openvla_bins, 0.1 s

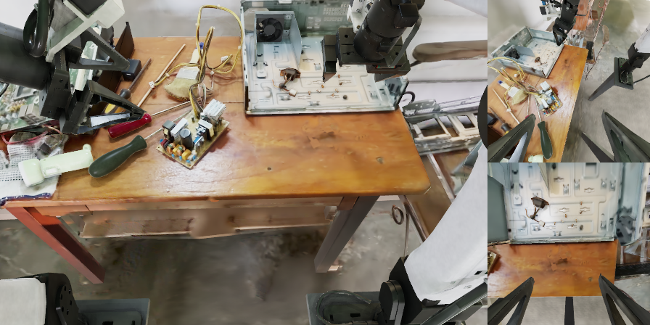R 195 -156 618, -3 29 96, 100 -1 3, 91. L -148 -95 428, 76 13 64, 34 76 -55, 91. Camera 548, 2 -58 -81

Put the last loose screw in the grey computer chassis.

done
